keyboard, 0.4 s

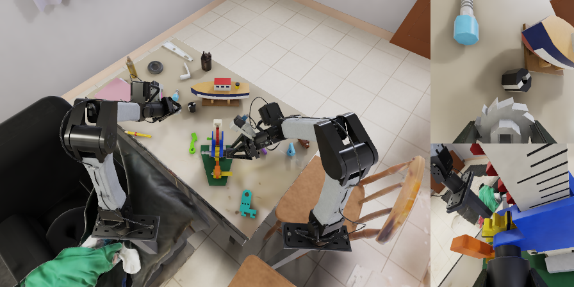R 53 766 438, -89 41 -19, 2 46 89, 36. L -169 796 658, 55 63 54, 77 -64 -3, 49. Camera 857, 0 85 53, 100 1 0

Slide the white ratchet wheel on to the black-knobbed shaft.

R> x36 L> d31 r14 s25 k1 e3 l11 x42
